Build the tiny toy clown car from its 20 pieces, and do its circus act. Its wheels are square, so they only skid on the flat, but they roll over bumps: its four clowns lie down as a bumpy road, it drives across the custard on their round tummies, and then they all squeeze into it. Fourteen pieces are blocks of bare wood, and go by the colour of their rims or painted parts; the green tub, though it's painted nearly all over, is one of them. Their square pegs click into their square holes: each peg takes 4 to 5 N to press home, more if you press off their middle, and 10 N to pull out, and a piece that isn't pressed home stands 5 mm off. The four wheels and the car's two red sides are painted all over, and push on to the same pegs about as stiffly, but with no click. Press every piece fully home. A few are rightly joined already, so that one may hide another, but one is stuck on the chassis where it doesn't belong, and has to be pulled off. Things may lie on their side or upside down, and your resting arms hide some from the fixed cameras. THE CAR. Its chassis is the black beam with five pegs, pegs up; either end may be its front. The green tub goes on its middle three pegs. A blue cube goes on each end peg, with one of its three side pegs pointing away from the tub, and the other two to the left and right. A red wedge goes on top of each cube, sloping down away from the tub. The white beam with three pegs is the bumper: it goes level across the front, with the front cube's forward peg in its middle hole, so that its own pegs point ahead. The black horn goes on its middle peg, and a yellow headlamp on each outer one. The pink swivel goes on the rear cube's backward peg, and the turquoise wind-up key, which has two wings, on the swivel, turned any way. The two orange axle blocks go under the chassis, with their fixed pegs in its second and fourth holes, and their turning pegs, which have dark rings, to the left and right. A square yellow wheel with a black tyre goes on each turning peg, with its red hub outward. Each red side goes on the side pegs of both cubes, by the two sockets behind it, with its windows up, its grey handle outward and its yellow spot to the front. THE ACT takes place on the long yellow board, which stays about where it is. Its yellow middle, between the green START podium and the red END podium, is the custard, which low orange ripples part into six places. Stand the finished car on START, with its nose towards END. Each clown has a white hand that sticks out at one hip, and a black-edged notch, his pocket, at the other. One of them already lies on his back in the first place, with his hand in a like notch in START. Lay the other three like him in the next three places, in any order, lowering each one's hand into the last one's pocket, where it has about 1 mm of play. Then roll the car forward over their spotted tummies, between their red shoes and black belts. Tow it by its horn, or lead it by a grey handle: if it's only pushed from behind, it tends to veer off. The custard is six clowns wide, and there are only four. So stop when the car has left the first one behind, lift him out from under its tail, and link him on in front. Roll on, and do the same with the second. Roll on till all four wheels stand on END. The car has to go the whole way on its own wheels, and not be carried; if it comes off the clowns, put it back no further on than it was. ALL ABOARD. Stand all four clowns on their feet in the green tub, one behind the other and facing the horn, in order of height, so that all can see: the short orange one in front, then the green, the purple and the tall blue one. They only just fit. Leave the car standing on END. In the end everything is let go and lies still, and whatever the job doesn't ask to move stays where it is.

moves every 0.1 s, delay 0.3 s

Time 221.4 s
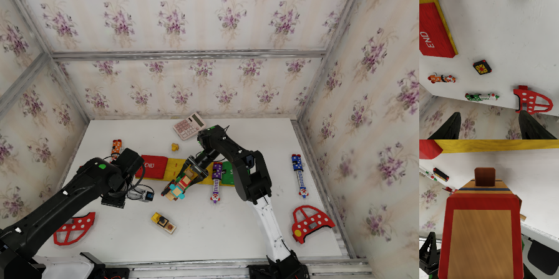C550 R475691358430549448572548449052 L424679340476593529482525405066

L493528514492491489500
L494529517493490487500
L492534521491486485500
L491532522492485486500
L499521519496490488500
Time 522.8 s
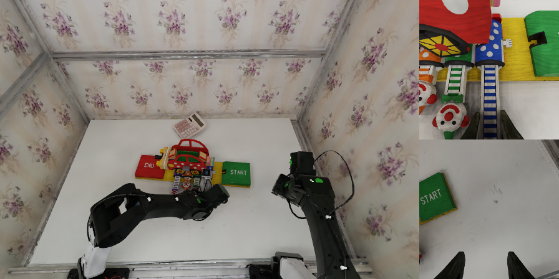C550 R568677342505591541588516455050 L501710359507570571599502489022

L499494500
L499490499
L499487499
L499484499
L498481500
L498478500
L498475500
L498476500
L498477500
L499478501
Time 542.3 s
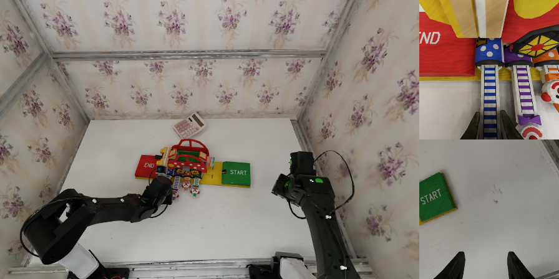C550 R568677342505591541588516455050 L458710363508569572599500489022

L497503500
L497503500
L497503500
L497503500
L497503500
L497503500
L497503500
L498503500
L498503499
L498503500
L498503499
L498503499
L498503499
L498503499
L498503499
L498503499
L498502499
L498502499
L498502499
L498502499
L498502499
L498502499
L498502499498500501514
L498502499498500500509
L498502499499500500507
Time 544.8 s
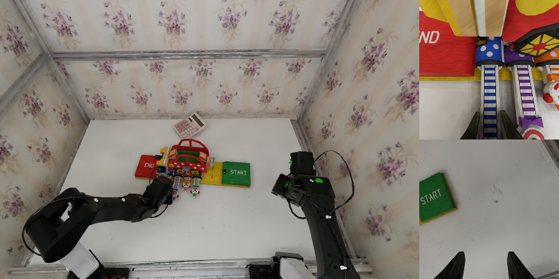C550 R568677342505591541588516455050 L458711363507569572599501489022

L502497501
L504495502502501498500
L504495502502501498500
L504495502502501498500
L504489496502501497500
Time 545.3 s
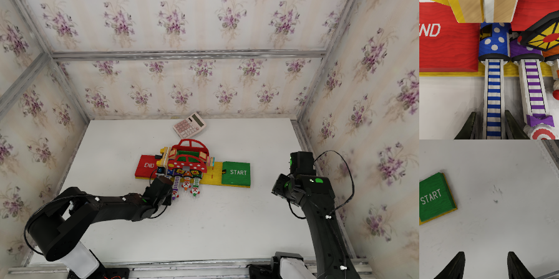C550 R568677342505591541588516455050 L456713362505572569599503490030

L503484490502501498500
L503478485502501498500
L501474482502501498500
L499472477
L495472473
L508469481507499499522
L520466492513499498522
L529469506517498498511
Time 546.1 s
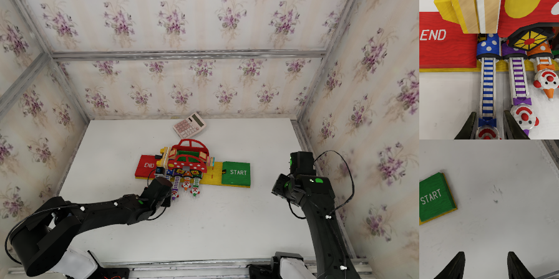C550 R568677342505591541588516455050 L458705357507571570599502488030

L534466519520497496500
L534466526522497495500
L533466526522497493500
L531466524521498493500
L529466522519499493500
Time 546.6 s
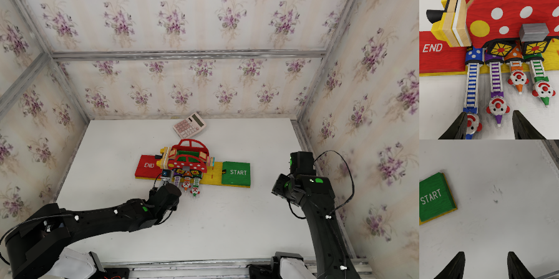C550 R568677342505591541588516455050 L466698355507563578599505486051

L522469517515499494500
L519471514514500494500
L517474512512500495500
L517478511511500495500
L516479511510500495500
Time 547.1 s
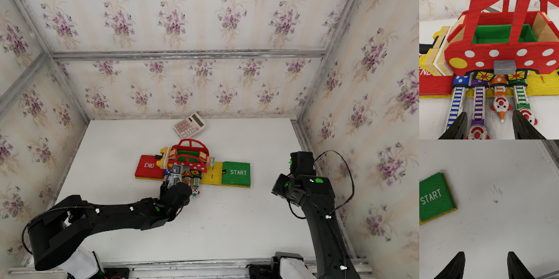C550 R568677342505591541588516455050 L475693361508549587599505489051

L513480508509501495500
L510481509508501495500
L509483510507500496500
L508486511506500496500
L508487510505500496500
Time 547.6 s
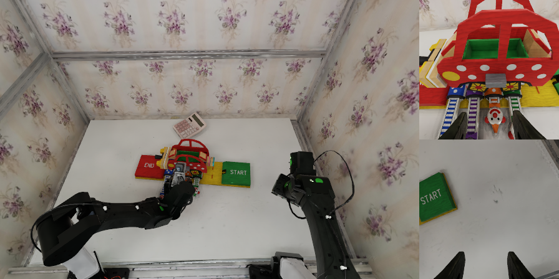C550 R568677342505591541588516455050 L478690364508542590599504489051

L506485508505500496500
L505484507505500496500
L505484506505500496500
L505485505505500496500
L505485505505500495500
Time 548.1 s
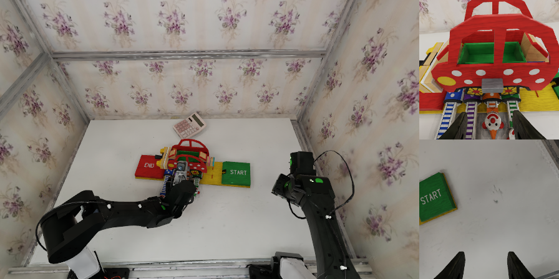C550 R568677342505591541588516455050 L479691366508541591599505489051

L505485505505500495500
L505486505504500496500
L504486505504500496500
L504487504504500496500
L504487504504500496500
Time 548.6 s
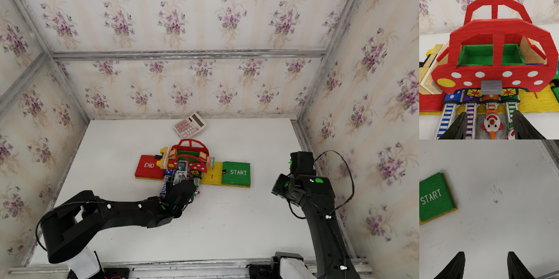C550 R568677342505591541588516455050 L479690366509541591599505489051

L504487504504500496500
L504487504504500496500
L504487504504500496500
L504488504504500497500
L503490503503500497500
L502492502
L501494501
L500495501
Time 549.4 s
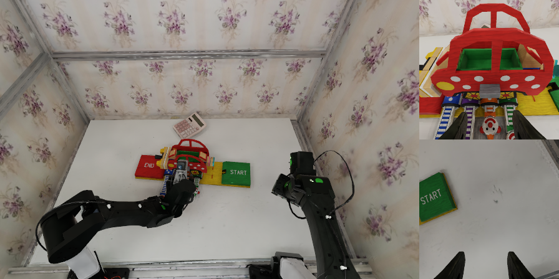C550 R568677342505591541588516455050 L480688367510538592599503489051

L500495501
L500495501
L501495501
L501495501
L501495501
L500496501
L500496500
L500496500
L500499506
L500501510501499500500
L501502512
L502506511
L503507509
L503506508
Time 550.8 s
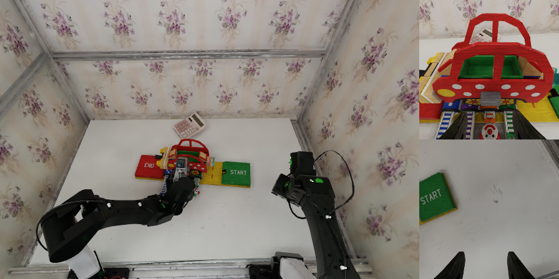C550 R568677342505591541588516455050 L480687369509537593599501490051

L504505506
L505505505
L506506506
L506506505
L505505503
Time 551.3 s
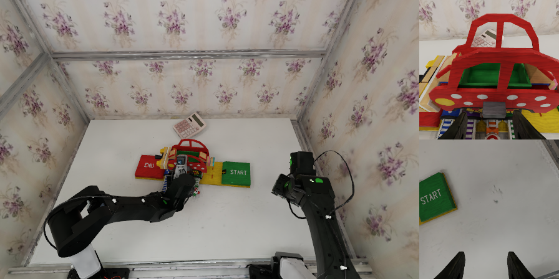C550 R568677342505591541588516455050 L479688373507536593600502492051

L505504500
L505504499
L504504499
L504504499
L504504499
L504504499
L504504499
L504504499
L504504499
L503504499
L503504500
